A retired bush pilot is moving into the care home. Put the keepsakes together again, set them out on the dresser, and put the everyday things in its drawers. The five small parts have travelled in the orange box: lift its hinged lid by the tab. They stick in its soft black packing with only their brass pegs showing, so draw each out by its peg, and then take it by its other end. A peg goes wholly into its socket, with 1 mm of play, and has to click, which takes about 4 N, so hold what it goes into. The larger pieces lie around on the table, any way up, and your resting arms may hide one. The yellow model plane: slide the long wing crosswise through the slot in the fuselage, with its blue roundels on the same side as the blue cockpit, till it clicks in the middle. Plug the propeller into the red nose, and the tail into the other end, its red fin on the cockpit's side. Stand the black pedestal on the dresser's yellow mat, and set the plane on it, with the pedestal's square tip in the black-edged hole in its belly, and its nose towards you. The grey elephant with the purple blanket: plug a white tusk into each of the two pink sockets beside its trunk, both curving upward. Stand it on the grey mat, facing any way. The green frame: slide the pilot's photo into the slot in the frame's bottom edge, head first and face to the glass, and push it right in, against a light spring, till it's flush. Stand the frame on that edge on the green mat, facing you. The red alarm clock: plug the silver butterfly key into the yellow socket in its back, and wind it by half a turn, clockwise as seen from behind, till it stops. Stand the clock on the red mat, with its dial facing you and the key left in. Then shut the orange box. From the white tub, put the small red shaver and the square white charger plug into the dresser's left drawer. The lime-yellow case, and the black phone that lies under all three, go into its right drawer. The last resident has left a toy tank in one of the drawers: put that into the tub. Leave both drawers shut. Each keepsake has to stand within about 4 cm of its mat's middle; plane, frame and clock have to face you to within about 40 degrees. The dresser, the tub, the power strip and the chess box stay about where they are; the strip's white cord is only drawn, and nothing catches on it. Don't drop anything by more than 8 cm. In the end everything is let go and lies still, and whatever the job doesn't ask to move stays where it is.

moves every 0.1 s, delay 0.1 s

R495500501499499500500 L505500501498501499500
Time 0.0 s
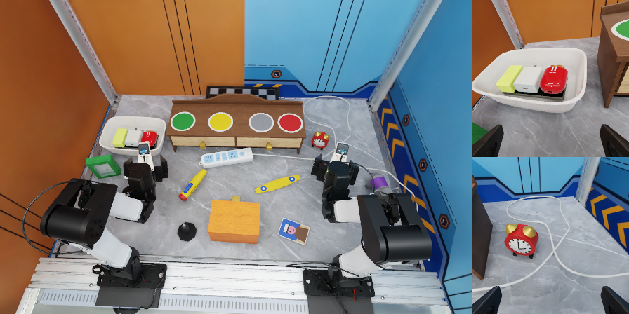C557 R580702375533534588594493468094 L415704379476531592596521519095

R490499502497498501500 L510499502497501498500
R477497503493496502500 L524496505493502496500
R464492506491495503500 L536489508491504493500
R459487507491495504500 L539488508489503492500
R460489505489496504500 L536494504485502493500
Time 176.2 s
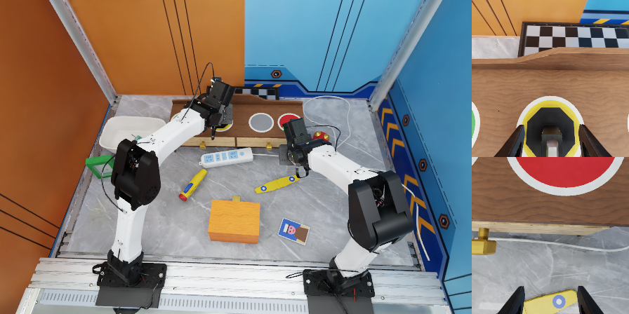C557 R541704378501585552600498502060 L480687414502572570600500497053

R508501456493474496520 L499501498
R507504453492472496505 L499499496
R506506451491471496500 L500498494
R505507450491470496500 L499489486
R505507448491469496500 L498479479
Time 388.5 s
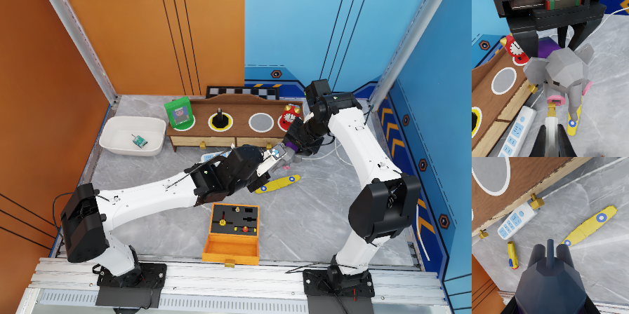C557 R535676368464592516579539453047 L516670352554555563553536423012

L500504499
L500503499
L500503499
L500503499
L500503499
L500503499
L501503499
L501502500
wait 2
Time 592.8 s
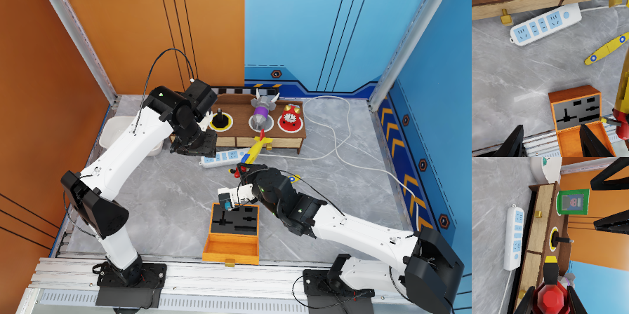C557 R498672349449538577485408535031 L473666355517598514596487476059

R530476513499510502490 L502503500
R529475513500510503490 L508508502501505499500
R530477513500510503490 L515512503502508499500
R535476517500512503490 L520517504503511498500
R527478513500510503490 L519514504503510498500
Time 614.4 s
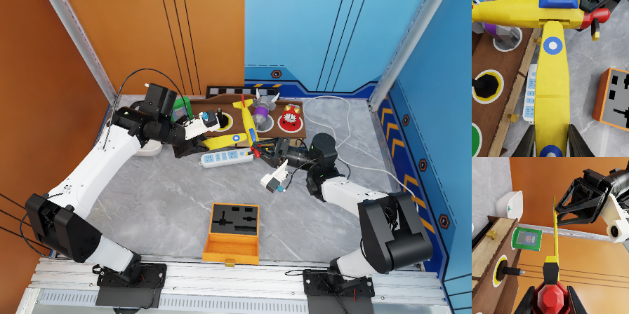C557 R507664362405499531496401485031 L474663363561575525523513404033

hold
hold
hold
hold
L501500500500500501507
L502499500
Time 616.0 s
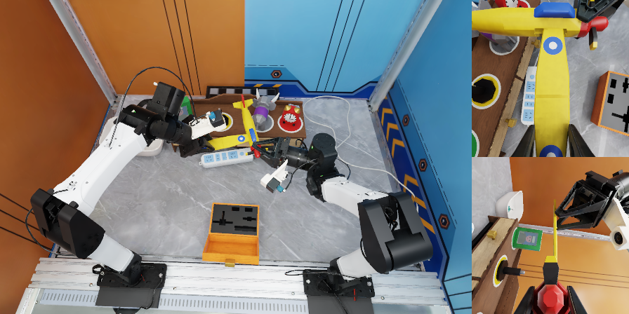C557 R507664362405499531496401485031 L477663363560577524522513403033

L509496508503502499500
R499499498 L511496506502502498500
R499499497 L512496505502502498500
R498499496 L513496505503502498500
R497499495500497500490 L515496505503502498500
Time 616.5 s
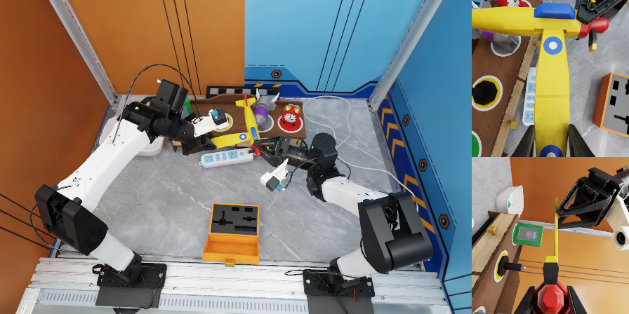C557 R508664363406499534495401486031 L479663364559577524522513403033

R496499494500496500490 L517496505503502497500
R496498493501496500490 L518495504503502497500
R495497492501495500490 L520495504503503496500
R495497492501495500490 L519495505503502496500
R496497493501496500490 L518495505503502496500
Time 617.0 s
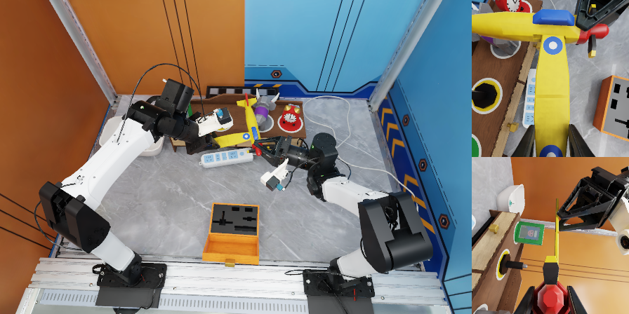C557 R508665364406500535495401487031 L481663365558578524522513403033

R496497493501496500490 L518494506503502496500
R496497494501496500490 L518493506503502496500
R496496494501496501490 L517493506503502497500
R496496494501496501490 L517493505503502497500
R496496495501497501490 L516494505503502497500
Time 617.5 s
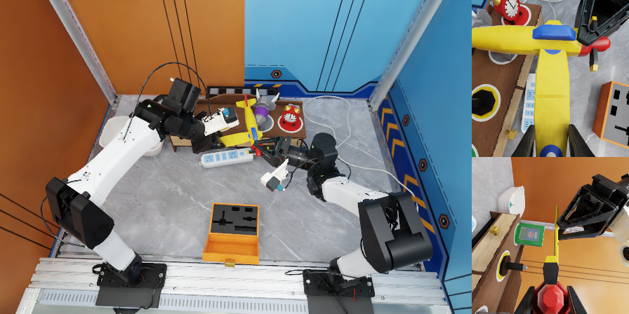C557 R508665363406500534495401487031 L485663366558578524522513403033

R496497495501497501490 L516495505503502497500
R496497495501497500490 L516495505503502497500
R497497495501497500490 L517496504503502497500
R497497495 L516496504503501497500
R497497496 L516496504503501497500
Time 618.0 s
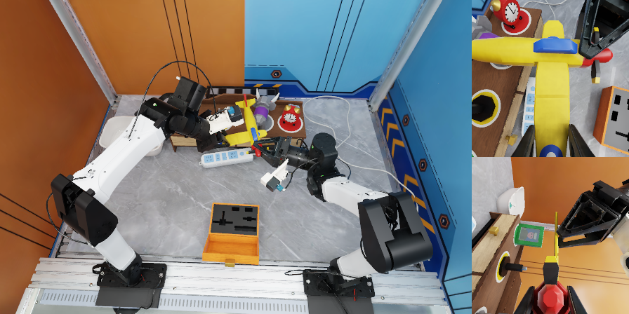C557 R508665363406500534495401486031 L488663366558578524522513403033

R497496496 L517496504503502497500
R497496496 L517496505503502497500
R497496496 L518496505503502497500
R497496496 L518495504503502497500
R497496496 L516495503503502497500
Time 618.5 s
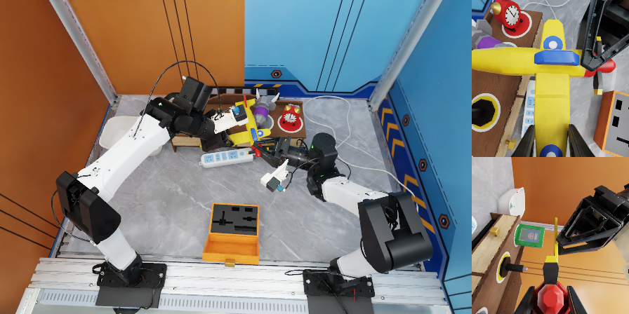C557 R508665363406500533495401487031 L491663367558578524523513404033

R497496497 L517495504503502497500
R497496497 L517495504503502497500
R497496497 L517495504503503497500
R498496497 L516495504503502497500
R498496498 L515495504502502497500
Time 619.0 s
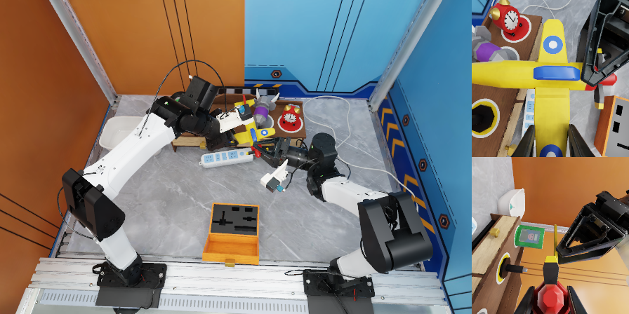C557 R507665363405500533495401486031 L495663368558578524523514404033

R499496498 L513495503502502497500
R499496498 L511496503502502497500
R499496498 L507496502502501497500
R499496498 L507496502502501497500
R499496499 L507496502502501497500
R499496499 L507496502502501497500
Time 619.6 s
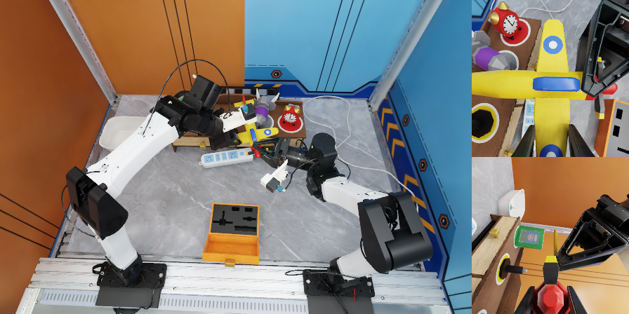C557 R507665362405500532495401486031 L497663368558578524522513403033

R499496499 L507496502502501497500
R499496499 L506496502502502497500
R499496499 L506496502503502498500
R499496499 L506496502503502498500
R499496499 L506496502503502497500
R499496499 L506496502503502497500
R499496499 L506496502503502498500
R499496499 L506496503503502498500
R500496500 L506496502503502497500
R500496500 L506496502503502497500
R500496500 L506496503503502497500
R500496500 L506496503503502498500
R500496500 L506496503503502498500
R500496500 L506496503503502497500
R500496500 L506496503503501497500
R500497500 L506496502503502498500
R500497500 L506496502502502498500
R500497500 L506496502502502498500
R500497500 L506497502502502498500
L506498502502502498500
L506499502502502498500
L506499502502502498500
L506499502502502498500
L506499502502502498500
L507498502502502498500
L507498502502501498500
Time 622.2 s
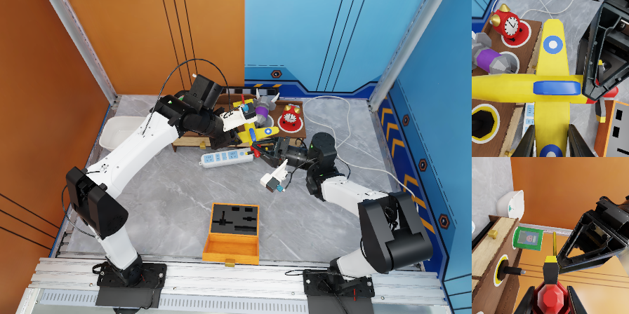C557 R507664362405500531495401486031 L497662368559577525522514403033

L507499502
L506499502
L505500502
L504500502
L504500502
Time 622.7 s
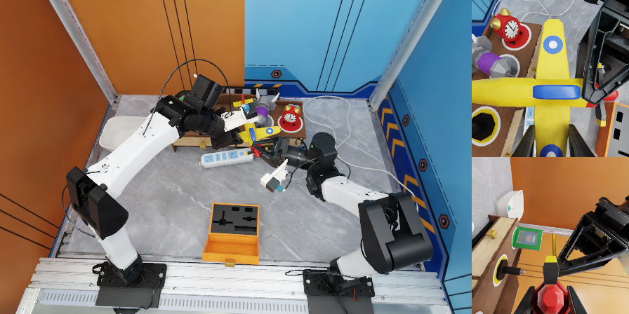C557 R507664362405500531495401485031 L498662368560576525522514403033

L504500502
L504500502
L504500502
L504500502
L503500502
L502500502
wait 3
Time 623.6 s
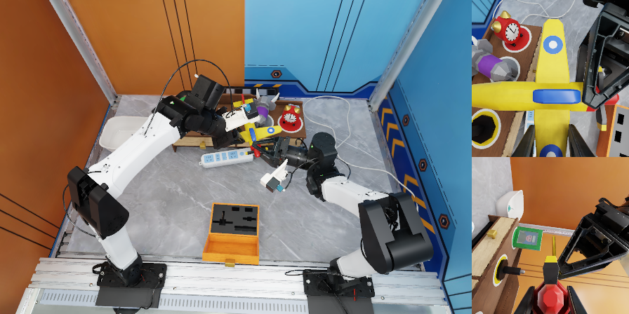C557 R507664362405500531495401486031 L499662368560576525522515404033

hold
L500500500
L498500500
L497501500
L496501499
L495501499
L495501499
L495501499
L496501498
L496501498
L496501498
L496501498
L496501498
L496501498
L496501498
L496501498
L497501497
L497500497
L496500497
L496500498
L496500498
L496500497
L496500497
L496500497
L496500497
L496500497
L497500497
L497500497
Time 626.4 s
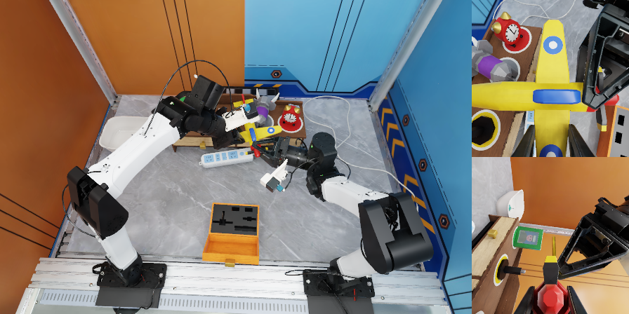C557 R507664362405500532495401486031 L499662369561575525522515403033

L497500497
L497501497
L497500497
L497500498
L497500498
L497500498
L497500498
L497500498
L496501498
L496501498
L496501498
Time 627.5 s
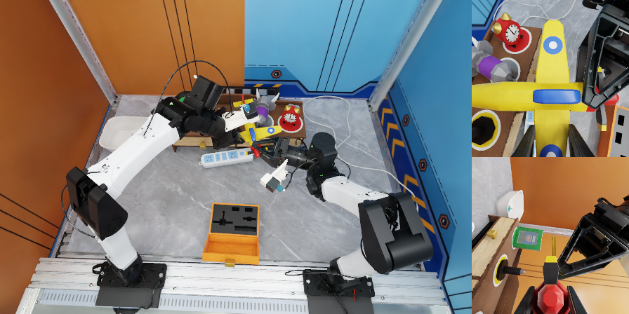C557 R507664362405500531495401486031 L499662368561575525522515404033

L496502498
L496502498
L496502498
L496502498
L497502498
L497502499
R501501501 L497502499
R501501501 L497502499
R501501501 L497502499
R501501501 L497502499
R501501501 L497502499
R501501501 L497502499
R501501501 L497502499
R501501502 L497502500
L498501500
L498501500
L498501500
L498501500
L498501500
L498501500
L498501500
L498501500
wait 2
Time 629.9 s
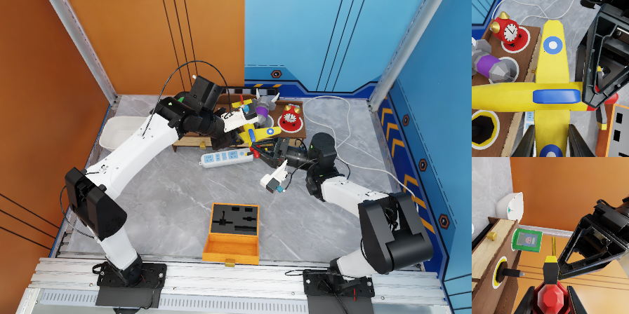C557 R506664361405500530496401485031 L498662368561575525521515403033

hold
hold
hold
hold
L499501501
L498501501
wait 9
L499500500
hold
hold
hold
hold
hold
hold
hold
L499500500500500500522
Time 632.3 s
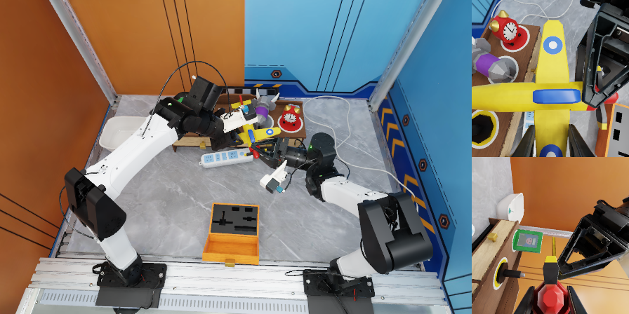C557 R506664361404500530496401486031 L498662367561575524521514403033

R500499500 L500500500500500500522
R500500499 L502499500500500499514
R498500496 L508493499502502497500
R497501494500496500490 L507489498502502497500
R497501494500496500490 L503485496503502496500
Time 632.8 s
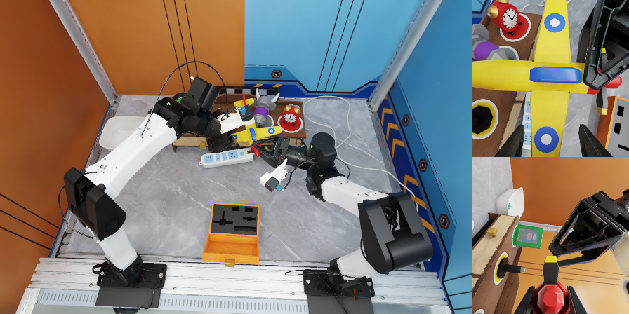C557 R507664363406500533495401486031 L495664368557578524523513403054

R497501494500496500490 L490479494503501496500
R497501494500496500490 L480473492503500496500
R497501494499496500490 L471479493501496497500
R497502494499496499490 L469489494499494497500
R497502494499496499490 L470500496497492498500
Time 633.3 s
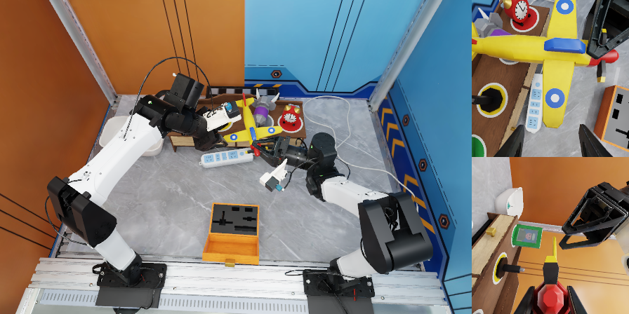C557 R507664363406499533496401485031 L484660367555579528528514405054

R497502494499496499490 L471506499496491498500
R497503493499496499490 L471507502497489498500
R497504493499496499490 L470506503497488498500
R497504493499496499490 L481501504499491497500
R497504493499496499490 L481501505500490497500
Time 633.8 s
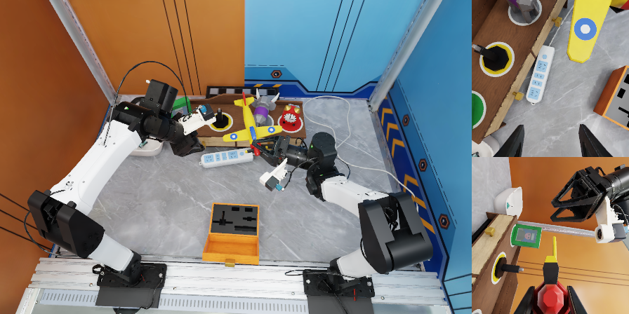C557 R507663363406499533496401485031 L467665366547583531542509410054

R497504493499496499490 L478504506499489496500
R497504493499496499490 L472507507499487497500
R492501500498497499490 L480506515500486491500
R488498508497498500490 L491506520501487485500
R480494520496501500490 L504503525503490480500
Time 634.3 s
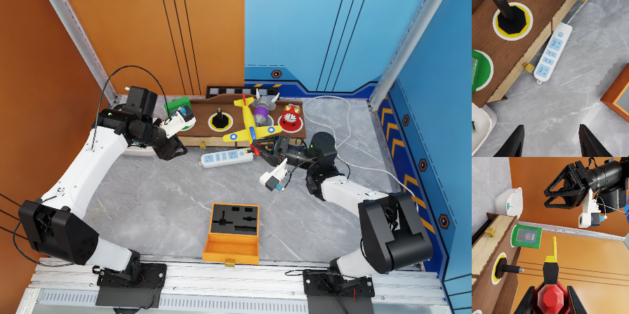C557 R507663364405499533496401485031 L452671367541585533558504419054

R474494528494503501490 L513498527505493477500
R471495533492505501490 L520492529506495476500
R480499525493505500490 L521488524507498480500
R480502525492506500490 L520488525506499480500
R476503526492506501490 L519492525505499479500
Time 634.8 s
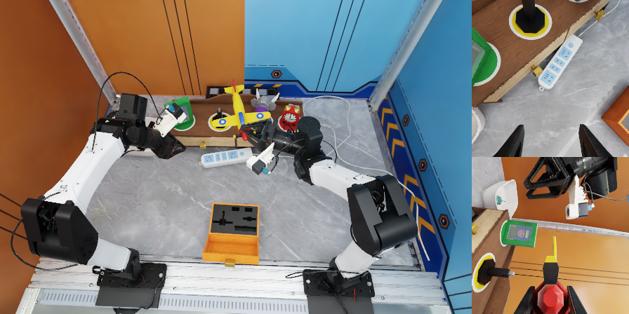C557 R498659374406499535496401488031 L451675372550578538568492427054

R468502532492506501490 L518495527504498478500
R474503525493505501490 L518497523503499481500
R476505525494506501490 L518496524503499481500
R475507527494507502490 L518494525504499480500
R469507532494508502490 L516496527504499478500
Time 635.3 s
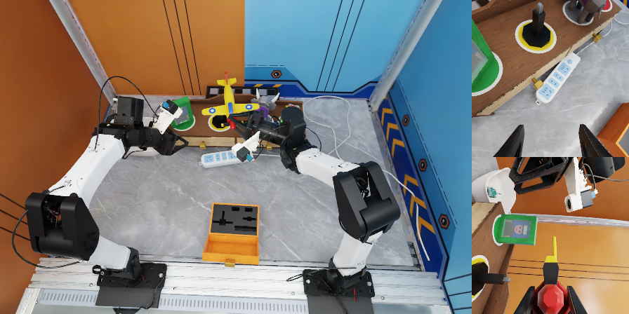C557 R489659385409500541497400494031 L452677378560569542571480432054

R475507524495506502490 L516495522504500481500
R482510524495507502490 L516494522504500481500
R487511523496507502490 L516491522504501481500
R487512525496507502490 L515492522504501481500
R488512521497506502490 L514494521504501483500
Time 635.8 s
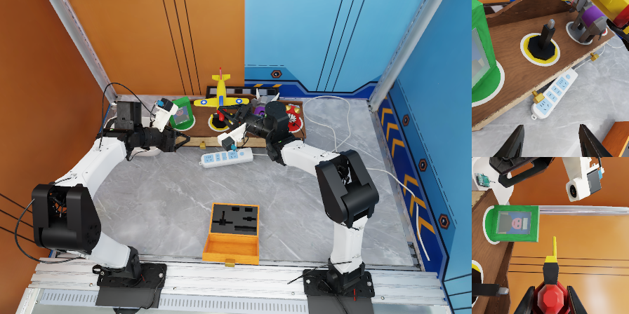C557 R482663396412501548499400499031 L453679383568558545570467437054

R489508514498504502490 L514493516504502485500
R492507508499503502490 L514491515504503486500
R494505504 L513491515504503487500
R494505502 L512492514504503488500
R494505502 L512494512504503488500
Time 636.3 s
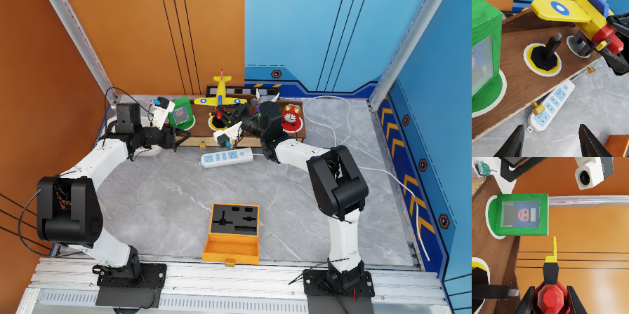C557 R480668401415503552499400503031 L453680387573550547568458440054

R494505501 L512494512504503489500
R494504500 L512494511503503489500
R495501500502500502490 L512493511504504491500
R495499499502500502490 L511493509504504492500
R495497498502500502490 L511493507504504493500
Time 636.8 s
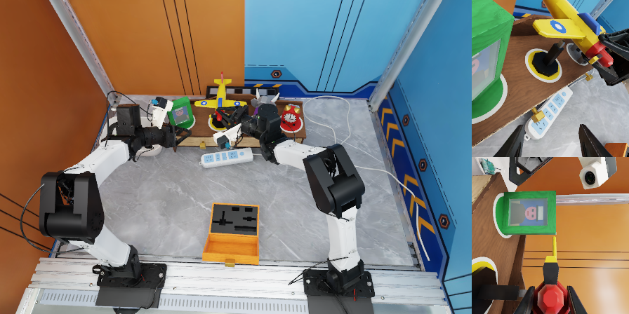C557 R480672402415503553498400504031 L454681390575545549566452442054

R495497498502500502490 L511493505504504494500
R495498498502499502490 L511494505503505495500
R495498497502499502490 L511493505503505495500
R495498497502499502490 L511493505504505496500
R495498497502499502490 L511493505504505496500
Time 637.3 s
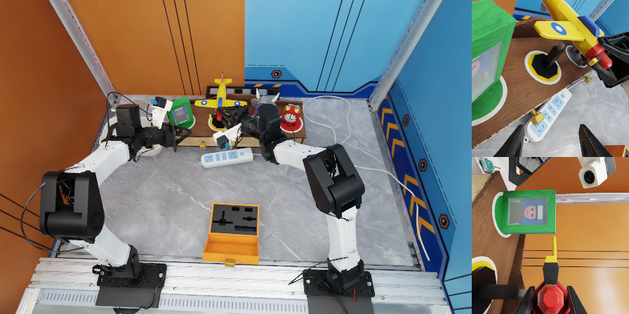C557 R480671402416503554498400503031 L454681390576543549565451442054

R495498497 L511493505504505496500
R495498497 L511493505504505496500
R496499498 L511493505504505496500
R497499498 L511493505504505496500
R497500498 L510493505503504497500
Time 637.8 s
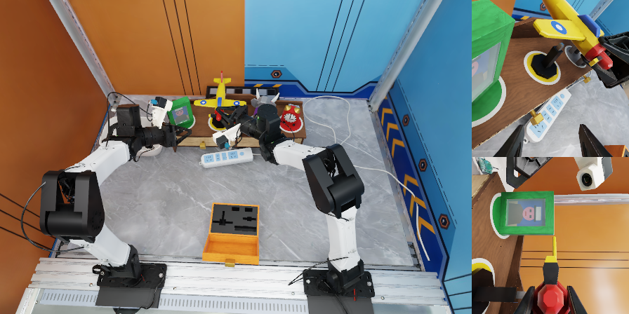C557 R479671402415502553499400502031 L454681390577543548564450442054

R497500498 L508492504503503498500
R497500498 L505491503503502498500
R497500498 L505491503503502499500
R497500498 L504493503503501499500
R497501499 L504493503
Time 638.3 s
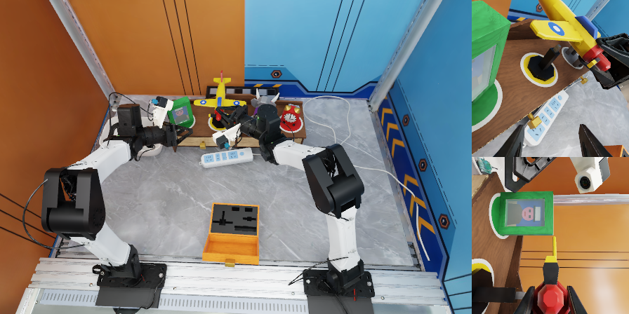C557 R479671402415501553499400502031 L455681390578540547562449440054

R498501499 L504494503
L504495502
L503496502
L503496501
L503496501
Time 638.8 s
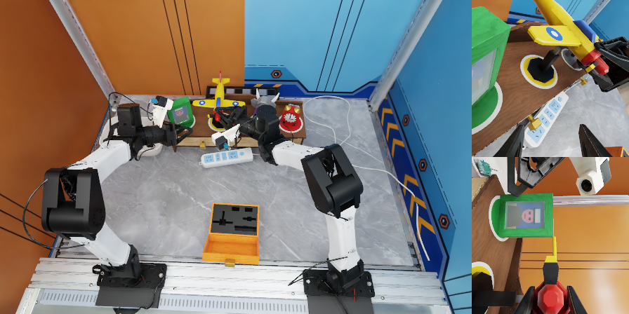C557 R478671402415501553500400501031 L455680391578540548562450440054

L504496501
L504496501
L503496501
L503496501
R500503499 L504496501
R498508498502498500490 L504496501
R498511497502497500490 L503496501
R498512497 L503496501
R499509497 L503496501
R500504496 L504496501
R500503496 L504496501
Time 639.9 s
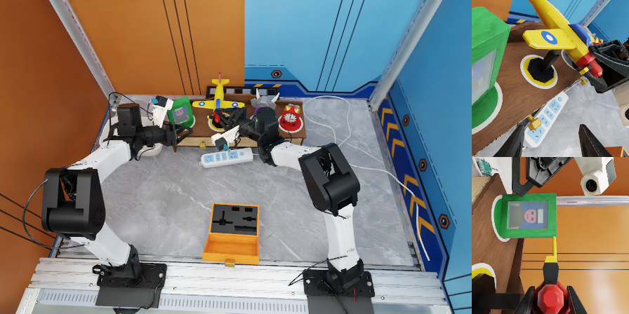C557 R478673402415499552501400500031 L455680391578540548562450440054

R500504496 L503496501
R500505497 L503496501
R501505497 L503496501
R501505497 L503496501
R500505497 L503496501
R501505497 L503496501
R501505497 L502497501
R501505497 L501497501
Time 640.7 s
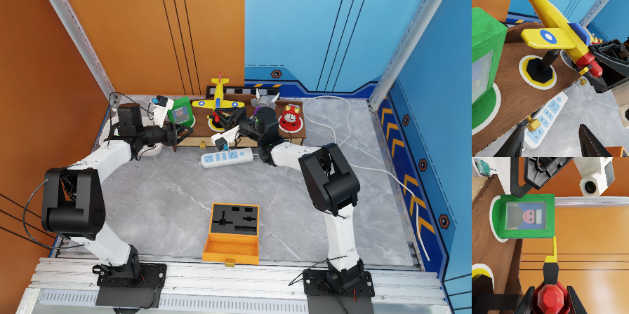C557 R478672402415499552501400499031 L456680391579539547562450439054

R501505497
R501505497
R501505497
R500503498
hold
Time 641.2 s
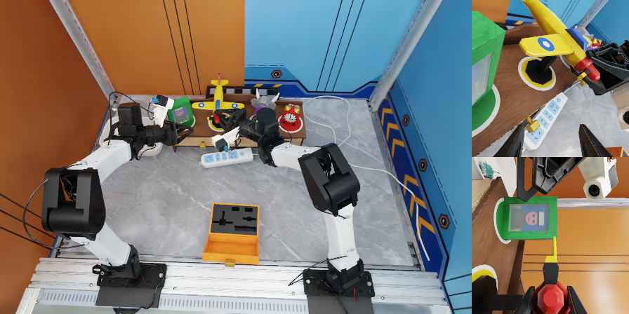C557 R478673401414500551501400500031 L456679391579539548561450439054

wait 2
R501500500
hold
R500502500
R500504500
R500506500500501500490
R500508500
R500510500
R500511500
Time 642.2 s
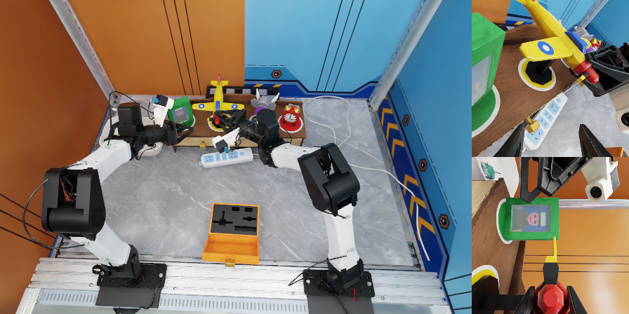C557 R478674401414499551500400499031 L456679391579539548561450439054

R499511500
R499511500
R499510500
R499512500
R499513500
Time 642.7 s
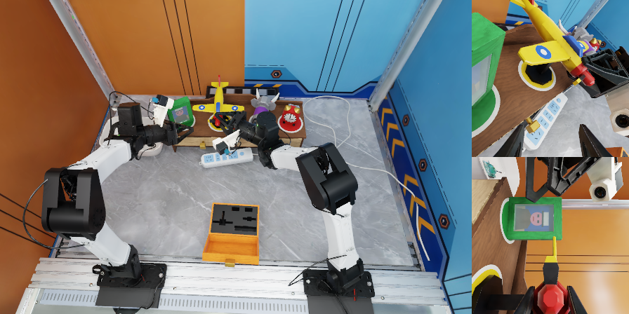C557 R478676401414498551501400498031 L456679391579539548561450439054

R499513500497501499490
R499513500497501498490
R499513500496501498490
R499512500496501498490
R499512500496501498490
R499512500496501498490
R499512500496501498490
R499512500496501498490
R499512500496500498490
R499512500496500498490
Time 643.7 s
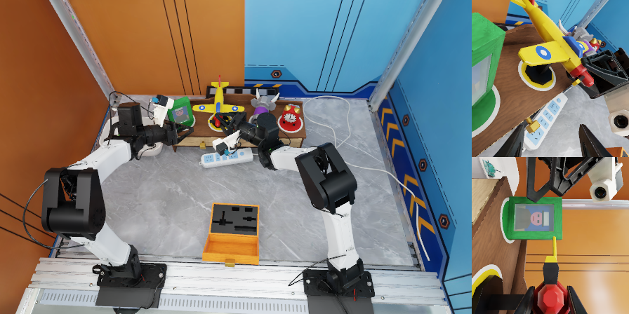C557 R478676401414497551501400497031 L456679391579539548561450439054

R499511500496500498490
R499511500496500498490
R499511500496500498490
R499511500496500498490
R499511500496500498490
R499511500496500498490
R499511500496500498490
R499511500497500499490
R500503500
R500503500
R500503500
R500503500
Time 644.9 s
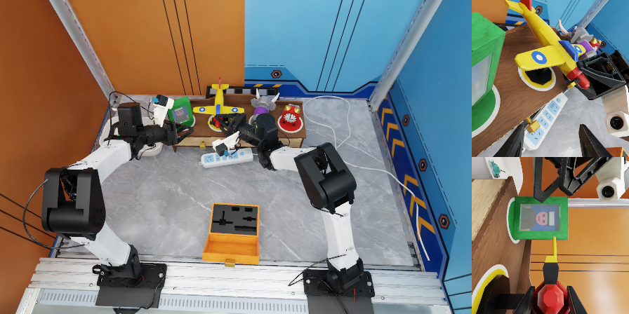C557 R478678401414499552500400499031 L456679391579539548561450439054

R500502500
R500502500
R500502500
R500502500
R500502500
R500502500498499500540
R500501500498499499540
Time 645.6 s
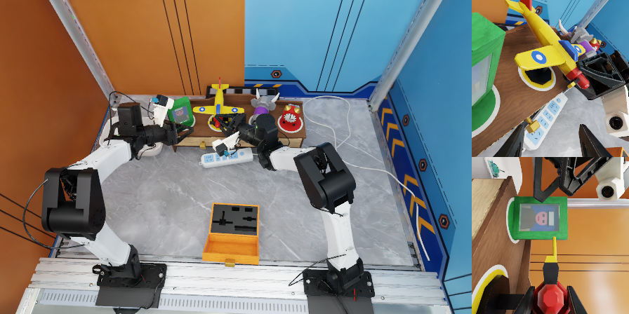C557 R478678401414499552501400498031 L456679391579539548561450439054

R500500500498499499540
R500494500500499500513
R501489500502499501508
R501488500
R501488500 L503500496499500501508
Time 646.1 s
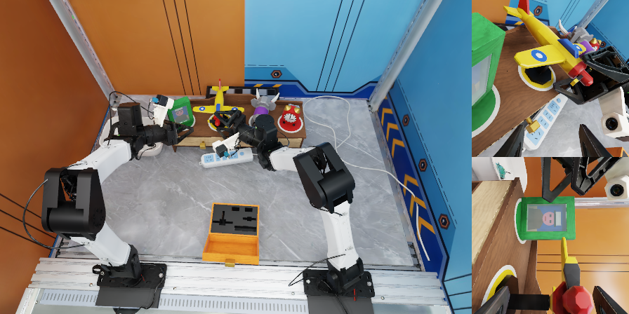C557 R478681401414501552499400502079 L456679391579539548561450439054

R501487500 L506499492497499502508
R503486499 L513498479494497505505
R506484497 L517496468491495508500
R508483496 L517497462489493510500
R514482492 L514506459486491512500
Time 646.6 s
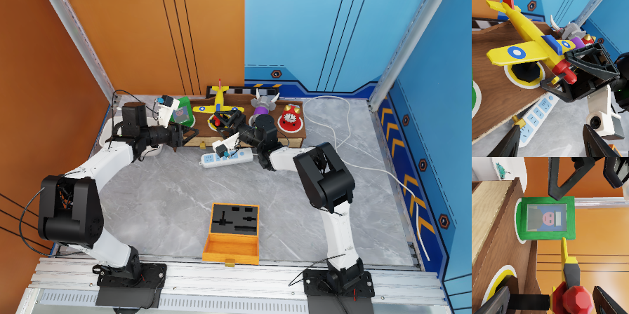C557 R478681401414501552499400502079 L462675385578542546562451439062

R518481488 L510517458483490513500
R522479487 L508523456481489514500
R520479492 L502523466484490512500
R521476493503500502500 L501520466485490513500
R522468492505500503500 L502519464485489514500
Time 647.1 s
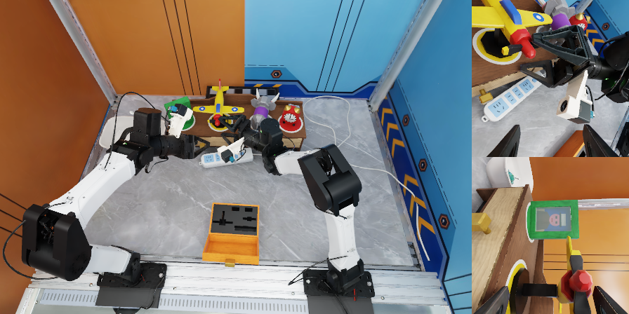C557 R482684396414505550498400506080 L470673370571556544570452447062

R524462490506500504500 L505516458485489515500
R521461492507500504500 L501512467489491512500
R521461493507501503500 L498508470490489512500
R523464491505502502500 L499507469490489512500
R526466489504502502500 L504504462489489513500
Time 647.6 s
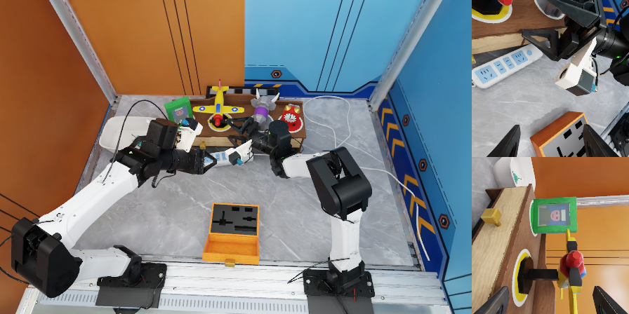C557 R488682393414506551497400508080 L475675355561570538579455457062

R523467492504502502500 L500503470491491511500
R525471493501504500500 L496504471492489512500
R527476491498506498500 L495507469491488513500
R532478489495508497500 L499507461491489515500
R527478493497507498500 L496505470493490512500
